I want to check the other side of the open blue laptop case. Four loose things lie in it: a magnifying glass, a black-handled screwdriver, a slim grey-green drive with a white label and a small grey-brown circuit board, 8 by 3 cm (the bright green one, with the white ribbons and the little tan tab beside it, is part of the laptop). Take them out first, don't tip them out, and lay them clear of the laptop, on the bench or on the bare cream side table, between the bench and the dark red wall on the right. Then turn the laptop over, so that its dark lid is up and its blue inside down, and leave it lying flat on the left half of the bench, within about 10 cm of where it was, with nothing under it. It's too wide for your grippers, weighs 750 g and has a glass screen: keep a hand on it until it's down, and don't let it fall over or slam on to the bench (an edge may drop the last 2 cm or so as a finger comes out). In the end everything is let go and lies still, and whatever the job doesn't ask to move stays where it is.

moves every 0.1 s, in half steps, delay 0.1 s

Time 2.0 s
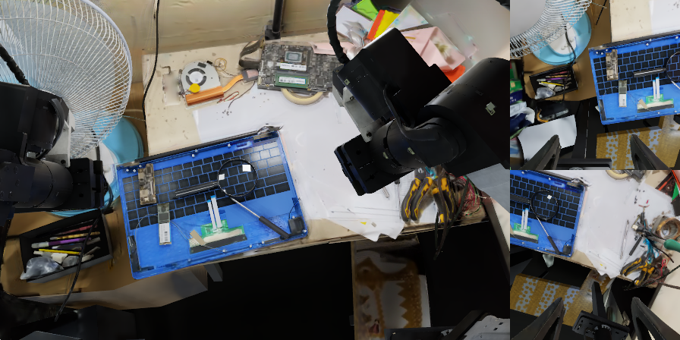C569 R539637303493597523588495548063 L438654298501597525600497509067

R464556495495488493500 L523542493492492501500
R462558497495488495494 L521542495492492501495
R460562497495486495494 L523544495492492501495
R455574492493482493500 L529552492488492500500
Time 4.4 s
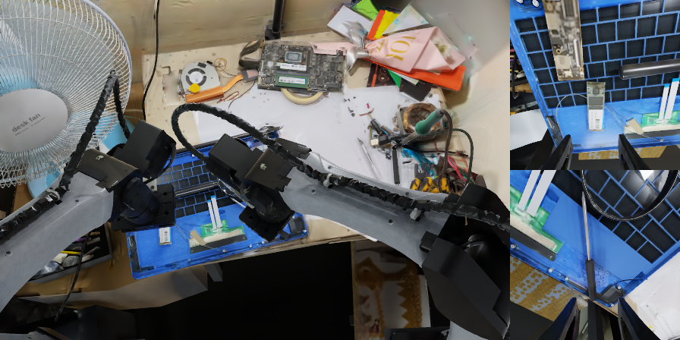C569 R509689297503600503562495578039 L458690297504600505599495515046

R485514492494492497500 L502516484490498501500
R485512492494492497500 L502516484490498501500
R489508493494492497500 L500514484492498503500
R491504491496494498500 L500508484492500503500
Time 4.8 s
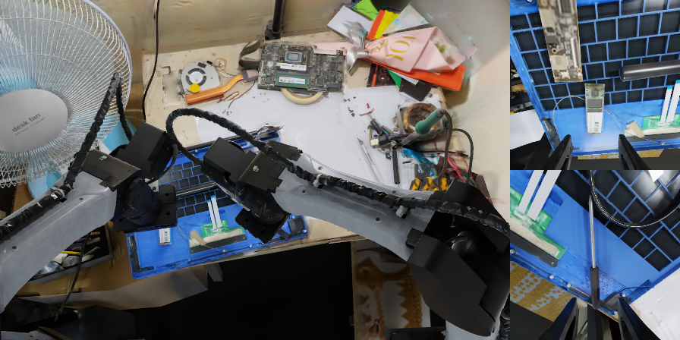C569 R508691297504600503561495579039 L458692297504600504599495515046

R495500491496494499500 L498506484492500503500
R495500491496496499500 L496506483492498503500
R497500492496496498500 L496506483492498503500
R499500492494496497500 L496506485494498503500
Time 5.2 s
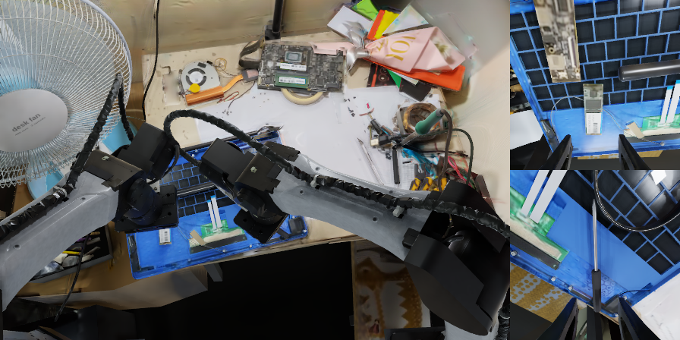C569 R507691297504600503560495580039 L458692297504600504599495515046

R499500492496496498500 L496504487494500501500
R501500492 L497502490
R505502493 L497502492
R505502495 L497502496
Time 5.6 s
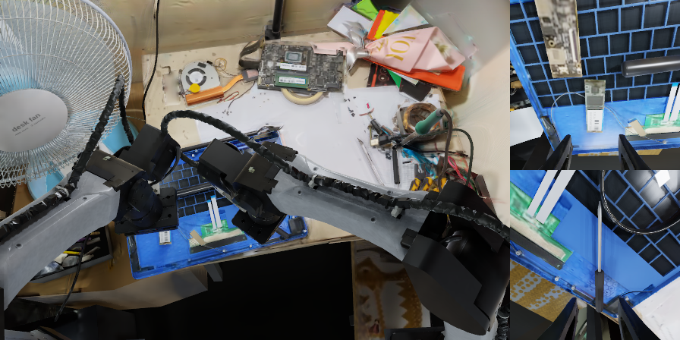C569 R507691297504600502559496581039 L458693296504600501599496515046

hold
hold
hold
hold
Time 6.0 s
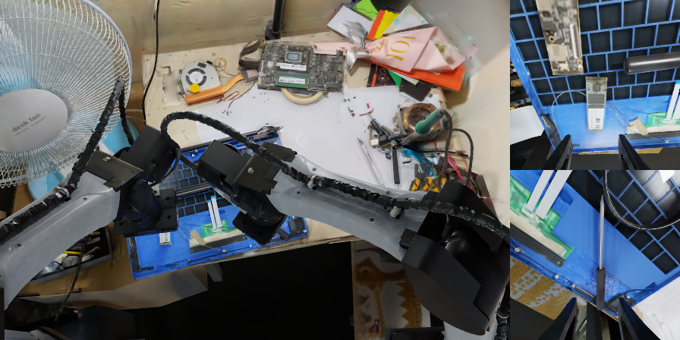C569 R507691296505600501558496581039 L458693295504600500599496515046

L502518502502504500500
L503534504
L505548507502506500500
L508548515504506499500
L510540519506506497500
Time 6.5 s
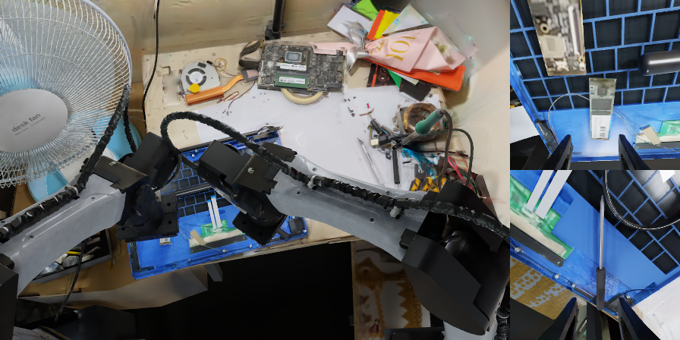C569 R507691296505600501558496581039 L457699294502600497599498515046

L511536522508504497500
R501522506 L510524519508504497500
R503546510500498500500 L508522515506502497500
R503560510 L508522515506502497500
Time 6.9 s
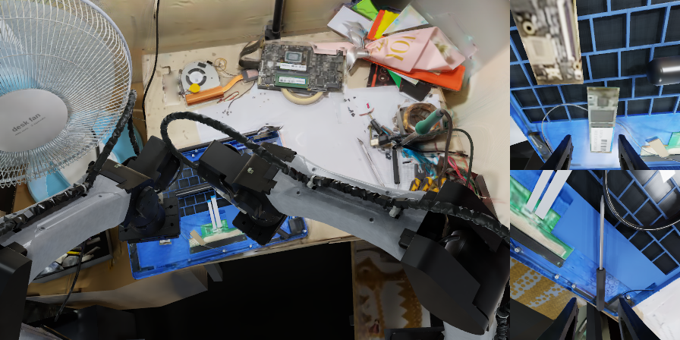C569 R507692296505600501558496581039 L457701294502600497599498514045

R505564507 L508522515506502497500
R501542506 L508522515506502497500
R499520508 L508522515506502497500
R501514508 L508522515506502497500
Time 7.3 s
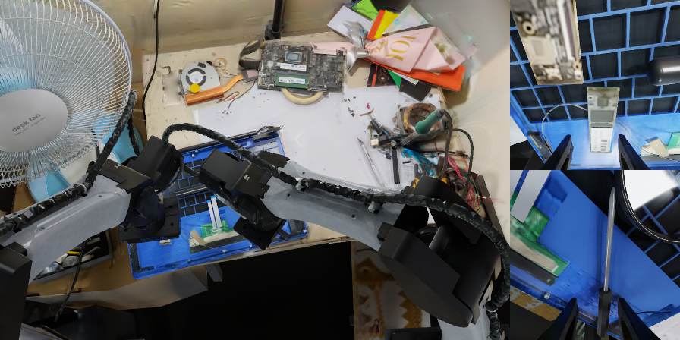C569 R507699296506600500557496582039 L457701294502600497599498514045

R501514506 L508522515506502497500
R501516506502500502461 L508522515506502497467
R501516506502500502461 L508522515506502497467
R501516504500500502484 L498522512506502503483
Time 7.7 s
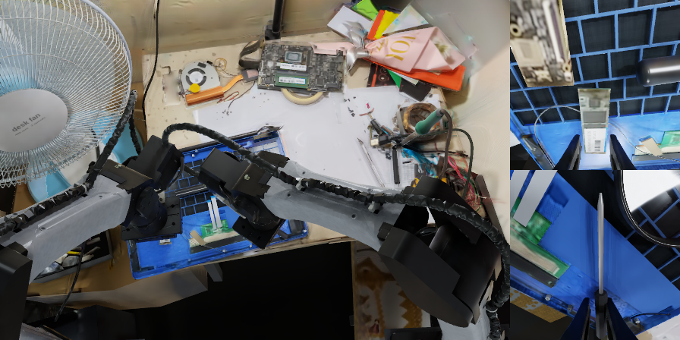C569 R507699296505600501557496582013 L459701294505600498599496514025

R506516503500500500491 L499522510506502503491
R506496501500500500491 L497498510506502503491
R506478501500500500491 L497476508506502503491
R504458499 L495454507
R502438500 L495434509506502503490
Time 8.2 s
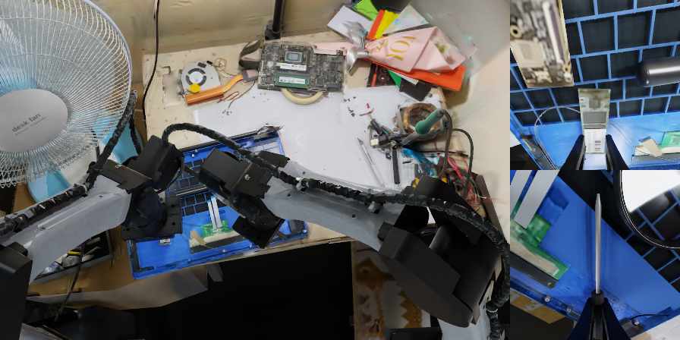C569 R507699297505600501557496582009 L459701294505600498599496514021

R502438500 L498436512508502501490
R500444502 L502448516508502499490
R500454502 L498466512506502501490
R500458502 L499474510
